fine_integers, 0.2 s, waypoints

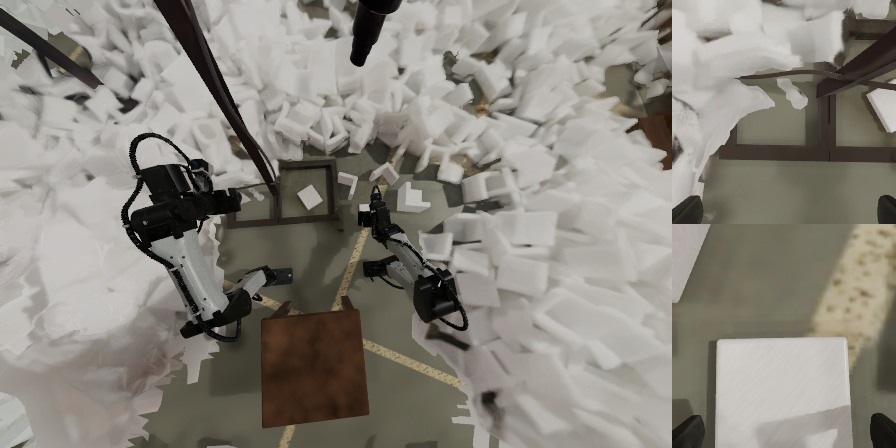R 254 -218 37, 53 0 -85, -1 -100 0, 93. L 275 308 316, 46 -1 -89, 3 -100 2, 94. Camera 65 -6 894, 17 -5 -98, -8 -100 4
25440,-21803,3714,30198,-159,8628,9341,27481,30842,31572,30365,495,7479,9400

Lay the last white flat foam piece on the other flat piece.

26622,-21396,4540,30113,-55,9640,9396,27476,30840,31589,30363,490,7486,9400
